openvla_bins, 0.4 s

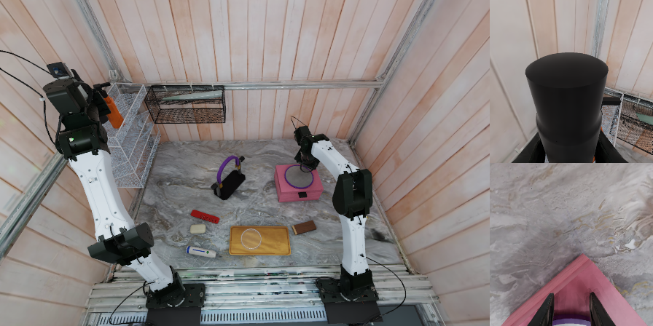R 299 6 1006, 26 31 91, 80 45 -39, 34. L -466 -194 612, -50 -59 63, 86 -42 30, 43. Camera 895, -1 -63 -78

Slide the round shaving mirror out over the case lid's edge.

128 128 128 128 128 128 92 126 150 156 126 127 127 0
